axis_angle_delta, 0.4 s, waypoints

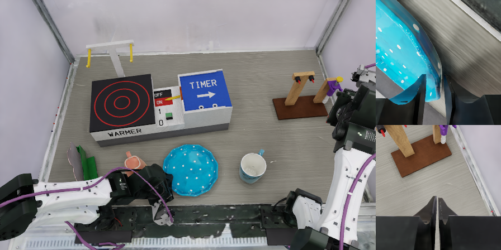R 242 -415 262, 79 -33 -52, -38 -93 1, 0. L 127 104 19, 23 -53 -82, -31 76 -57, 23. Camera -193 7 938, 51 2 -86, -1 -100 -3

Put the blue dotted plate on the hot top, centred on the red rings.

right position: 0.2 0.1 -0.3; rotation: 0.74 0.38 0.56 0.4
left position: -0.1 0.1 0.0; rotation: -0.24 0.77 -0.59 0.8; gripper: 0.0
